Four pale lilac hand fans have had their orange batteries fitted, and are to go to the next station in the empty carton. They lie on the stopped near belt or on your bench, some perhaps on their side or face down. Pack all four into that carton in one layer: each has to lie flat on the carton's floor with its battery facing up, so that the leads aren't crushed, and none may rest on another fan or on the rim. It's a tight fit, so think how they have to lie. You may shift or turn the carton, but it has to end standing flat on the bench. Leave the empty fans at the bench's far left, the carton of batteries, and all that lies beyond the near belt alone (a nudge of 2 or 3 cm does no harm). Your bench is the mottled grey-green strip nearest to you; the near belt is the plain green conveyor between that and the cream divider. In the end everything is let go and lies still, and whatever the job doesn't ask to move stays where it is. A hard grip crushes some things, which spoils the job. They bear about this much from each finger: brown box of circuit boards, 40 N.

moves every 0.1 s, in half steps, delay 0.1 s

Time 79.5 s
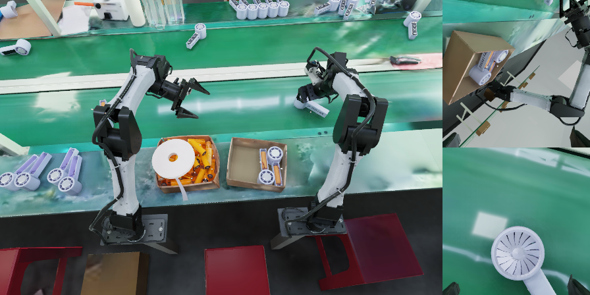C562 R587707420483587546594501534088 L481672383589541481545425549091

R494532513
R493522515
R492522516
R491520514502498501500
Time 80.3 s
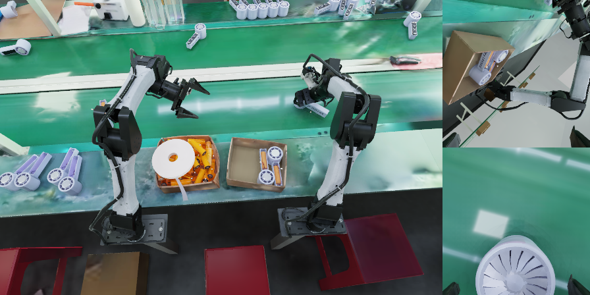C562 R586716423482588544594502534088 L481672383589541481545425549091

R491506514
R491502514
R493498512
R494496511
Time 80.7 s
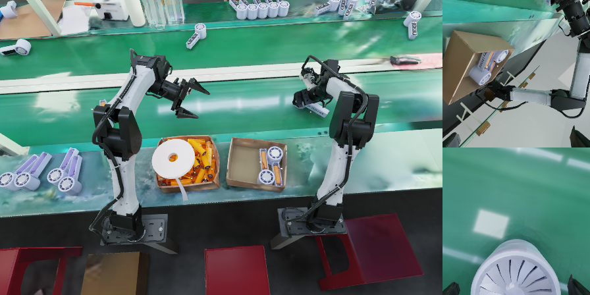C562 R586718424482588544594502535088 L481672383589541481545425549091

R495496509
R495494509
R495494509
R495496509
R495496509
R496498505
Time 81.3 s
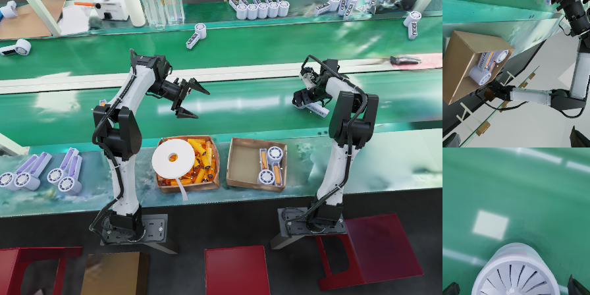C562 R585718425482587545594501535088 L481672383589541481545425549091

hold
hold
hold
R500500500500500500460 L501500498503500503500
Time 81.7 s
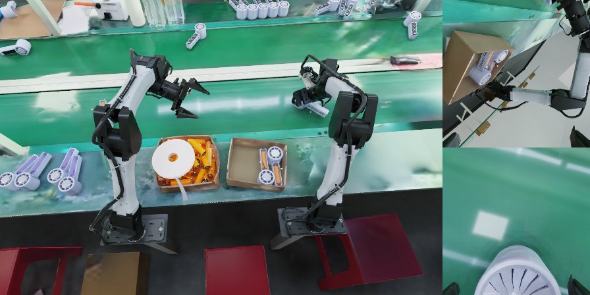C562 R585717425482587545594501535088 L481672383589541481545425549091

R501500498500500500460 L505502497506500502500
R500500500500500500460 L510498490511502506500
R500500497498500499460 L515488484518502507500
R501490498500500500460 L519472477528502507500
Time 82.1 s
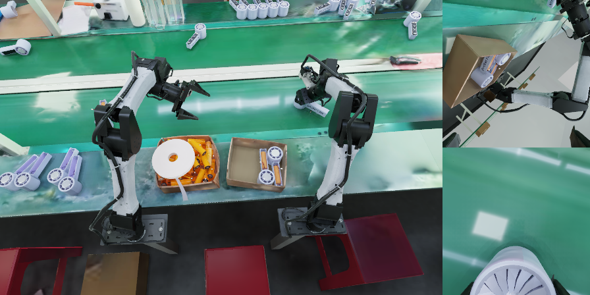C562 R585717425482587545594501535059 L481676384589543482546425548091

R501480498500500500460 L525456469534502509500
R501460498 L530450463536502509500
R502438501 L532456464538500510500
R483426505503502505490 L528466469535498511500
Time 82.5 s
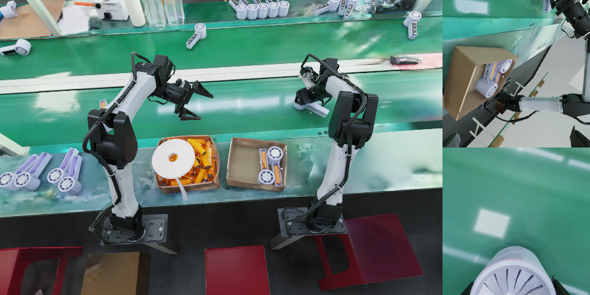C562 R585716424482589542594503535059 L485672381587548490548418532091

R466422503504504511490 L526474472534494509500
R438426496501506521490 L522478476531492507500
R420424494500508528490 L519480480528490507500
R429424496504510527490 L515478484521492506500
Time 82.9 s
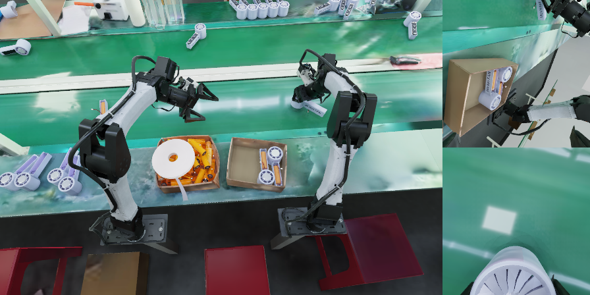C562 R577713422476590537594512532059 L488672378586551501550415519091

R427418495502512530490 L514480486520490504500
R425416488499514533490 L516480490524490502500
R432422488500514531490 L514480486522490502500
R425422488499516533490 L514476489523490501500
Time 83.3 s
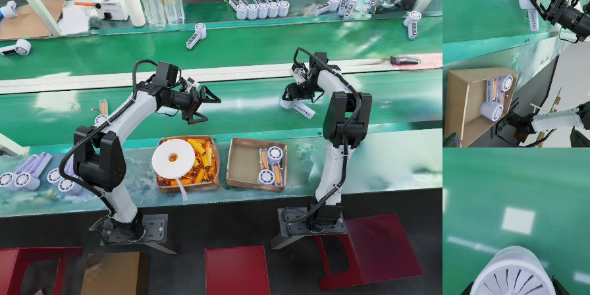C562 R566709421466587535593526526059 L490672377586551509549414513091

R420424478495516535490 L515476491526488500500
R432432478495514532490 L512478492521490499500
R429438470491514534490 L513478490520488498500
R425442462487516535490 L512478494524486496500
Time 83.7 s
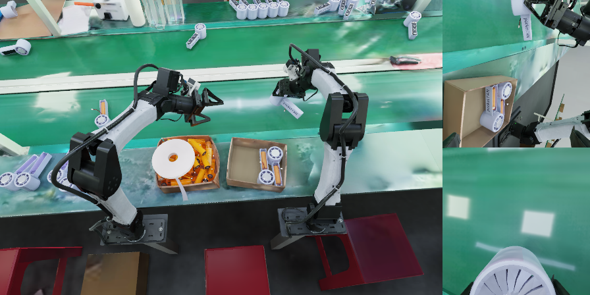C562 R554703420456583534590540518059 L492672377586548518548412506091

R438450465488514531490 L511478493521488496500
R432446463488516534490 L509476492519486495500
R431442462485518537490 L509476495523484493500
R447448464486514530490 L509476492518486494500
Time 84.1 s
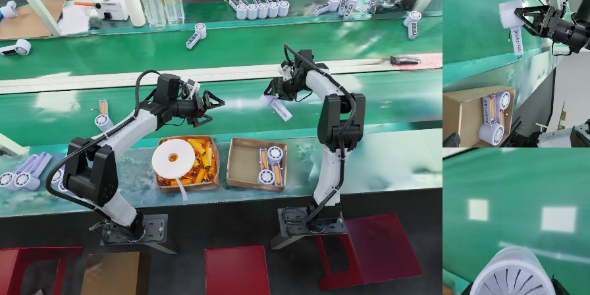C562 R544701416447579531584554506059 L494672377586543527545411499091

R441444462483514533490 L506476492516484493500
R436442458482516537490 L507474495520482491500
R427438451479518542490 L506474492523480488500
R422434444475518544490 L505474491521478486500
